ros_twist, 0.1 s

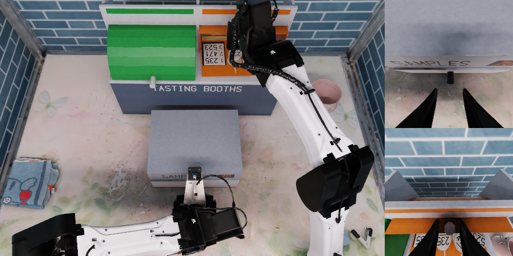R 582 -127 306, 88 -1 -47, -1 -100 1, 35. L 198 -3 78, 66 0 -75, 1 -100 0, 46. Camera 2 -4 867, 45 1 -89, 1 -100 -1

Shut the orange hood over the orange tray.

right_twist: {linear: {x: 0.000, y: 0.000, z: 0.000}, angular: {x: 0.00, y: 0.00, z: 0.00}}
right_gripper: {position: 0.029}
left_twist: {linear: {x: 0.000, y: 0.000, z: 0.000}, angular: {x: 0.00, y: 0.00, z: 0.00}}
left_gripper: {position: 0.046}
